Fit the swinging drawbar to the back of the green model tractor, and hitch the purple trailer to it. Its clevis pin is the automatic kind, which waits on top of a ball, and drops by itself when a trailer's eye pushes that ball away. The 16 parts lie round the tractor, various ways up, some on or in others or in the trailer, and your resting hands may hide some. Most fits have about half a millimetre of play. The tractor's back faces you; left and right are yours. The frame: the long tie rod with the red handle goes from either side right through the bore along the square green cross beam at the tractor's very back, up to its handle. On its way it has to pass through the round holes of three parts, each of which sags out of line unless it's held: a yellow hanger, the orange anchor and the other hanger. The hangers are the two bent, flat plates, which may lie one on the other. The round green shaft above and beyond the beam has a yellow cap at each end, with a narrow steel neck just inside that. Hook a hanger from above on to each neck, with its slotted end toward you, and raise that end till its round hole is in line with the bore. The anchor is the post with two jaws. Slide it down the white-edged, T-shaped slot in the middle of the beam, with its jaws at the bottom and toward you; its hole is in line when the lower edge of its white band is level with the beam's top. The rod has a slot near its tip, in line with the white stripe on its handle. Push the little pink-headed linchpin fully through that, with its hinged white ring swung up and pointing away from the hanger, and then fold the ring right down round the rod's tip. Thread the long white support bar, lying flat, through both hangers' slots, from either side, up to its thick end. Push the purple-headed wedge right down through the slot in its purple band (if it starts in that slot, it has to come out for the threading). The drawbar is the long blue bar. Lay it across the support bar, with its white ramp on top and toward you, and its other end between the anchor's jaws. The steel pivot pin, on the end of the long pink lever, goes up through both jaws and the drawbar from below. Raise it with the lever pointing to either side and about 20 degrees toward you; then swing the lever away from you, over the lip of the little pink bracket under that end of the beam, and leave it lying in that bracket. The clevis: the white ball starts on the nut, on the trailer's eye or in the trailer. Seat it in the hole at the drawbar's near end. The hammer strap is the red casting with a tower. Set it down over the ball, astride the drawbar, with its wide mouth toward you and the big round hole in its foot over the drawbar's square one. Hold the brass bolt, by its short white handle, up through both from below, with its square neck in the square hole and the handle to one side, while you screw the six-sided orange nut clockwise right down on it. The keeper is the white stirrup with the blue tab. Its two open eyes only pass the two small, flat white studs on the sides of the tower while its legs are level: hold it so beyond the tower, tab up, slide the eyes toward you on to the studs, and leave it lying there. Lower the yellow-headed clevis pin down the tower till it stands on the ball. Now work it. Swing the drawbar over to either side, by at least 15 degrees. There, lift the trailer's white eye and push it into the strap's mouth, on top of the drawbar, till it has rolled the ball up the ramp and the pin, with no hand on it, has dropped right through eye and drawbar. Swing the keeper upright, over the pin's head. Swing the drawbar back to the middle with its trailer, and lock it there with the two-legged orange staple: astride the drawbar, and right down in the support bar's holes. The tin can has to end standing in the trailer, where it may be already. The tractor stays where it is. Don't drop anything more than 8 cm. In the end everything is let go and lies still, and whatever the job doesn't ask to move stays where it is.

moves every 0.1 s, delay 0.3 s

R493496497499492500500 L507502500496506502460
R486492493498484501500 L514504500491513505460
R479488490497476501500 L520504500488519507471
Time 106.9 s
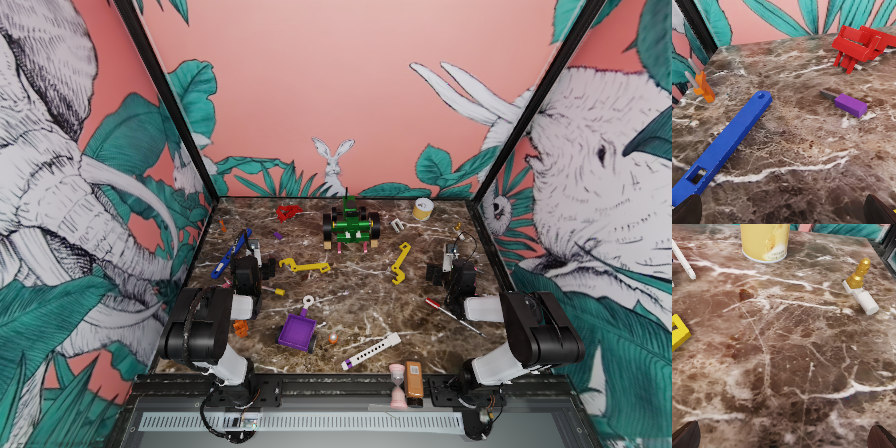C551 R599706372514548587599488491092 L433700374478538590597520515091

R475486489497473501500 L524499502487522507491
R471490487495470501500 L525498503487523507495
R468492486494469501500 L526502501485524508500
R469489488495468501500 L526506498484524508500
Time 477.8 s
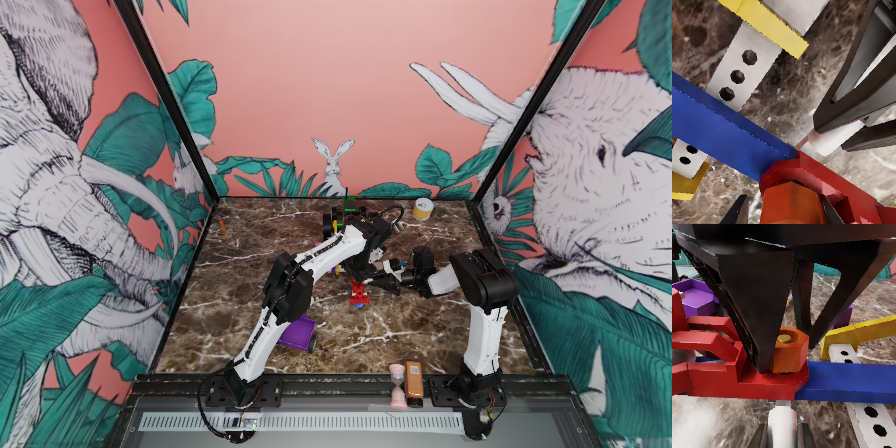C551 R530704352401512497497498600016 L519700352495600501564504423037

R500504501 L505495502503443497500
R500504501 L505496503503435496500
R501504500 L505496504504431497500
R501504500 L505496506505429497500
R500504500 L505496507505428497500
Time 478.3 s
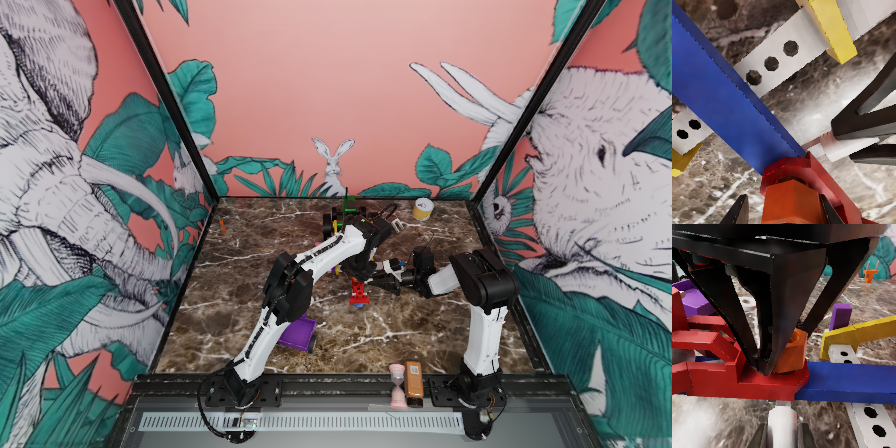C551 R530704352401512497497497600016 L519700351495600499587504451037

R500504500 L504496508506427498500
R500504500 L503496508506427499500
R501504500 L502496508506427499500
R500504500 L501497508505427499500
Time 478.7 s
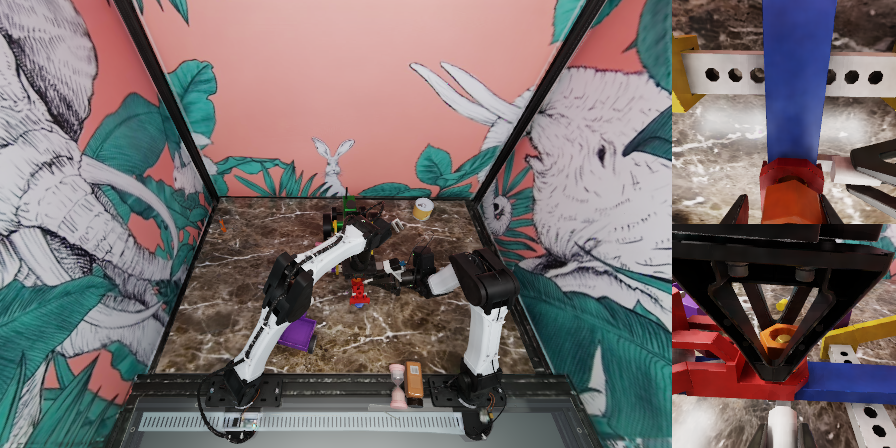C551 R530704352401512497497497600016 L520700350497600498599503515037

R500503500 L501497507505427499500
R500503500 L502497505504446499500
R500502501 L503497504503466498500
R500502501 L504497504502483498500
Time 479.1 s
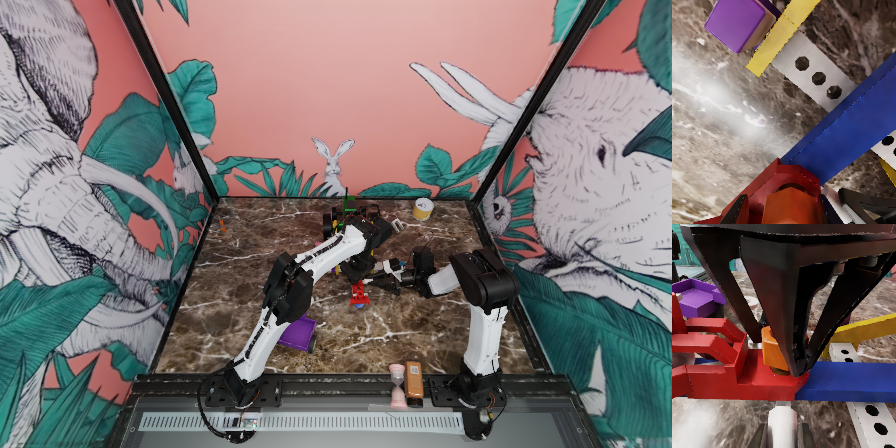C551 R530704352401512497497499600016 L520699351496600499566503575037

L504497503502491498500
L504497503502496498500
L504497503502498499500
L504497503
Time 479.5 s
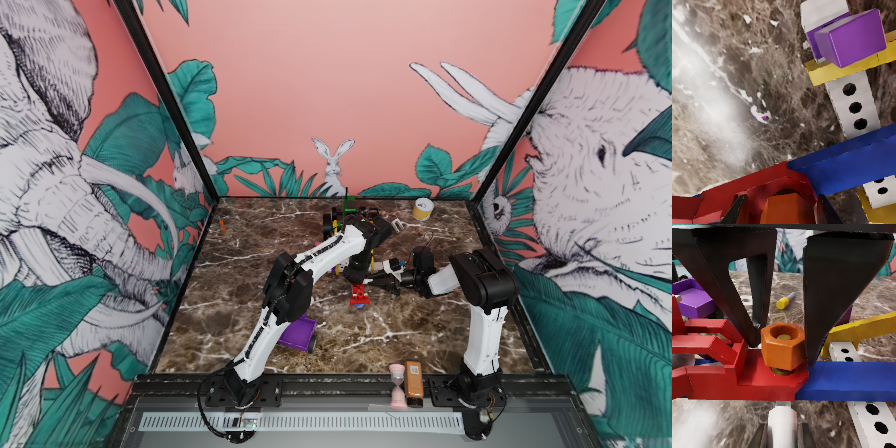C551 R530704352401512497497499600016 L520699351496600500536502593037

L503497504
L502499502
hold
hold
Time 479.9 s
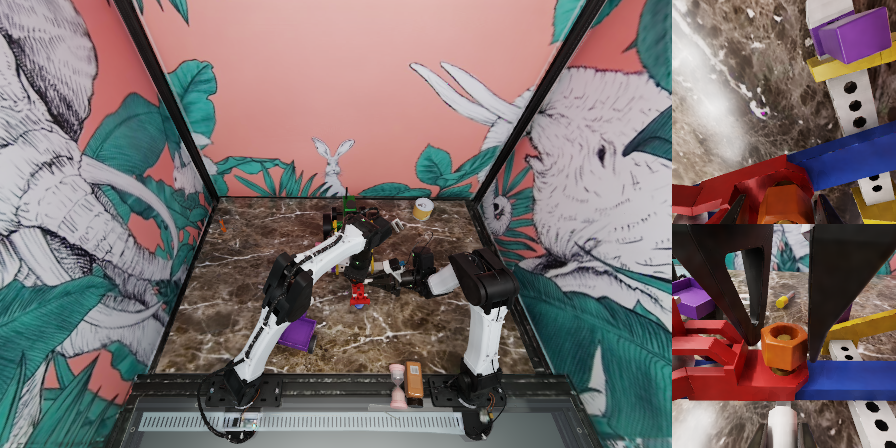C551 R530705352401512498497499600016 L521699352497600500533501594037

hold
hold
L500501502
L499501502
L499501502
L499501502
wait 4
